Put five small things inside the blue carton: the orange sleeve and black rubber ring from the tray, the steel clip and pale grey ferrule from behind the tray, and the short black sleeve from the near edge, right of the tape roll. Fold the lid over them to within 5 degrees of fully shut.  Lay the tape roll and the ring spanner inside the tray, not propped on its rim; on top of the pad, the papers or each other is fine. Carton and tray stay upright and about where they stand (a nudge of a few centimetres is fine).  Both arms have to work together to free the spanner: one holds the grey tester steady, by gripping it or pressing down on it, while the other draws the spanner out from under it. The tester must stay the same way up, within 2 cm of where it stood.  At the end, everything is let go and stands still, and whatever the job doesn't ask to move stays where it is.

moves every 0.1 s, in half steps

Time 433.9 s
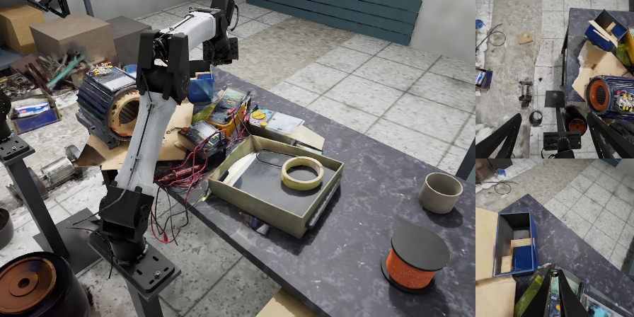C539 R488623519507573568600491500013 L369586519531589533576498435095

R422478581527486508500
R418480579526486509500
R417482580526486509500
R421500572521486510500
R426516561517488510500
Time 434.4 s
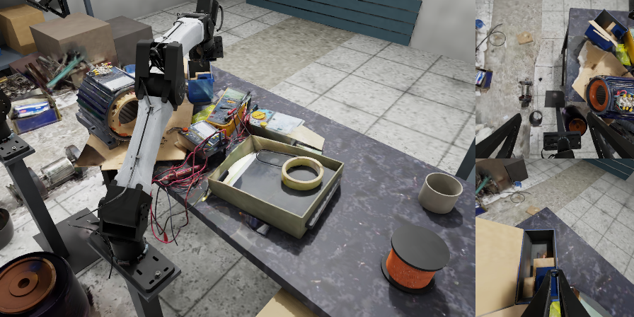C539 R474626530497568573600495508013 L369586519531589533576498435095

R446534548511490509500
R460538537507494507500
R474522533509496506500
R482510530509498503500
R482502527509498503500
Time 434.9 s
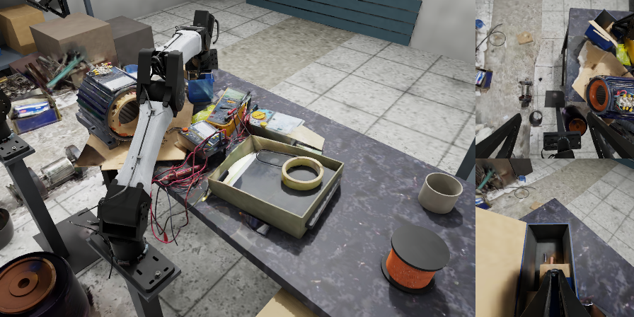C539 R470637532493571570599498511013 L369586519531589533576498435095

R484498526509498503500
R483502521509498503500
R482504520508498504500
R483508517505498504500
R483502517507498503500
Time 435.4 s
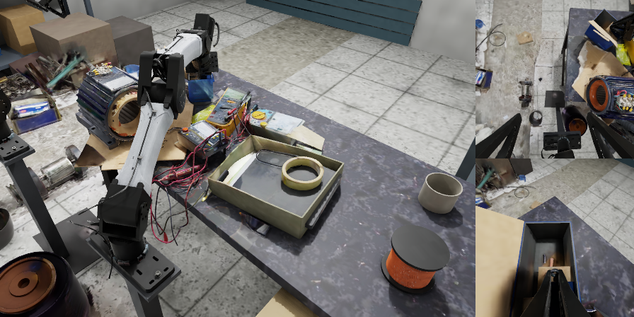C539 R470639533493571570599499512013 L369586519531589533576498435095

R483504517507500503500
R483506517505500504500
R483506517505500504500
R483500517507500503500
R483498517507498503500
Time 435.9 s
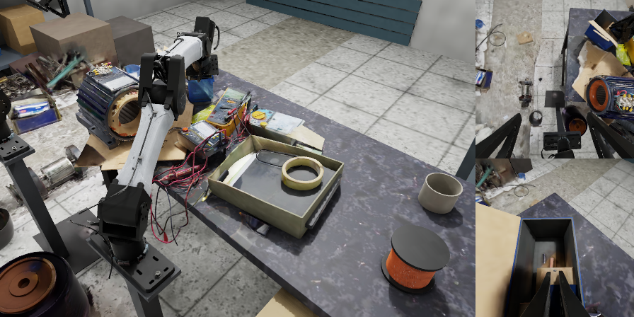C539 R470642533492572569599499511013 L369586519530589533576498435095

R484492516507498503500
R484492516507498503500
R484492516507498503500
R484492516507498503500
R484492516507498503500
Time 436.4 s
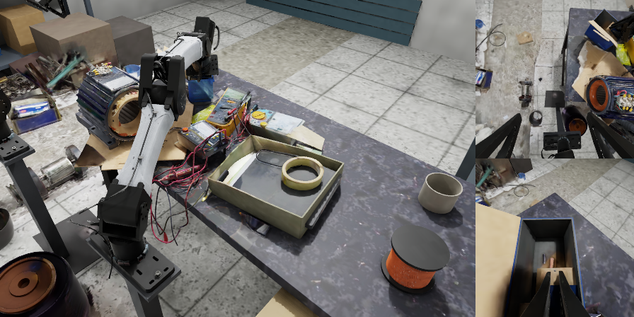C539 R470642533492572569599499511013 L369586519530589533576498435095

R484492516507498503500
R483492514507498503500
R483492514507498503500
R483492514507500503500
R483492514507498503500
R483492514507498503500
R483492514507498503500
R483492514507498503500
R483492514507498503500
R486492515507500503500
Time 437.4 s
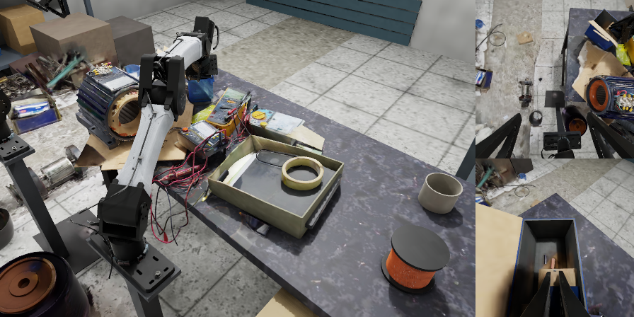C539 R469642533492571570599500512013 L369586519530589533576498435095

R490492514508500501500
R495492511506500501500
R500494507
R502494506
R502494506
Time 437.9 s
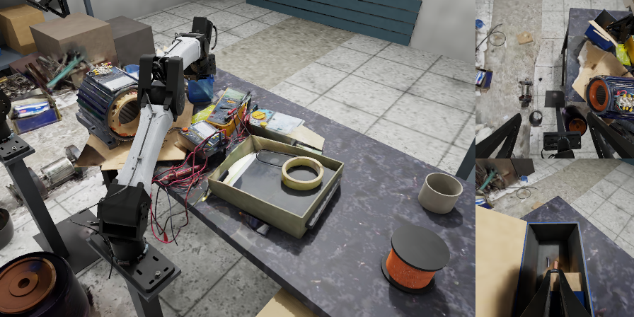C539 R467641535491570571599500512013 L369586519530589533576498435095

R502494503
R503496500
hold
R502498499500502500514
R503498500502502499508
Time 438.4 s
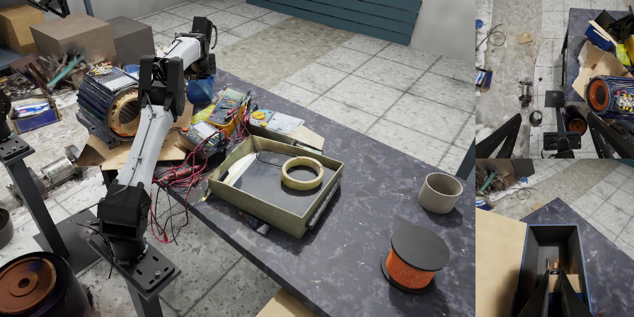C539 R467641535491570571599500512020 L369586519530589533576498435095

hold
R503494500
R503488500
R502488499
R503488498
R502462499504500499500
R503438500509500499500
R503400500515502497500
R503362500521502495500
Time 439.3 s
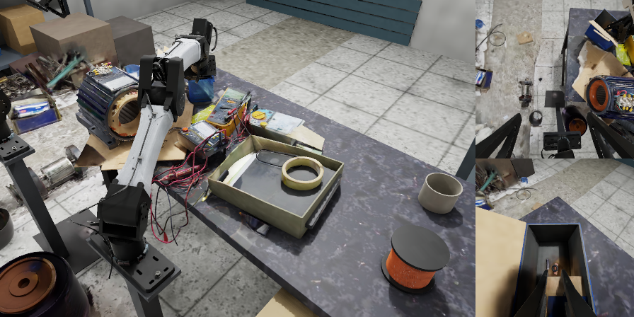C539 R467642535491569572599500512021 L369586519530589533576498435095

R518336490523504494500
R518350490521504495500
R531354481518508495500
R550398467507512495500
R572434452495516496500
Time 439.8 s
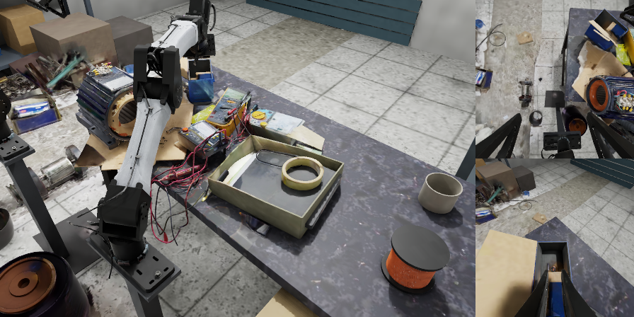C539 R469623534493563577599498511021 L369586519530589533576498435095

R590464440486522498500
R595478434483524497500
R590478430482522498500
R583472430483522497500
R579468428483522497500
